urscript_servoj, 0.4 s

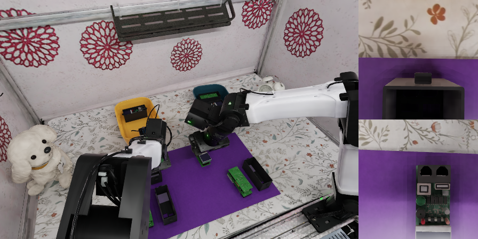R joints 51 111 89 -49 14 48, 308 6 91, 39 6 -92, 3 -100 -5, 68. L joints -26 93 52 -23 -11 -22, 336 183 38, 45 -1 -89, -2 -100 0, 40. Camera -80 239 651, 67 -25 -69, -36 -93 0
servoj([0.8945, 1.9348, 1.5475, -0.8557, 0.2469, 0.8301]) # right
rq_move(68) # right
servoj([-0.4468, 1.6191, 0.9108, -0.3984, -0.1843, -0.3771]) # left
rq_move(143) # left

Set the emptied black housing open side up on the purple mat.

servoj([0.8839, 1.9626, 1.5296, -0.8744, 0.2711, 0.8504]) # right
rq_move(67) # right
servoj([-0.4541, 1.6074, 0.9074, -0.4069, -0.1873, -0.3819]) # left
rq_move(105) # left
